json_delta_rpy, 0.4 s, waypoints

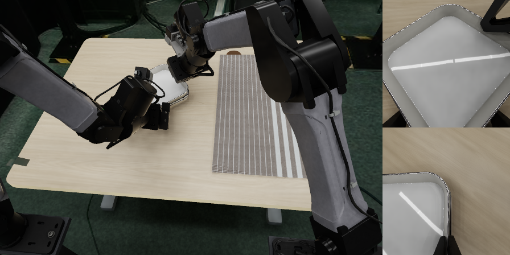R 464 24 46, 41 42 -81, 62 -78 -10, 4. L 351 92 24, 81 -7 -59, -9 -100 -1, 92. Camera -127 -99 567, 61 11 -79, 11 -99 -5

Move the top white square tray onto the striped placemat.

{"right": {"position": {"x": -4.4, "y": 3.6, "z": 36.0}, "rotation": {"roll": 11.4, "pitch": 7.5, "yaw": 1.7}, "grip": 0.00}, "left": {"rotation": {"roll": -0.4, "pitch": 0.1, "yaw": -0.1}}}
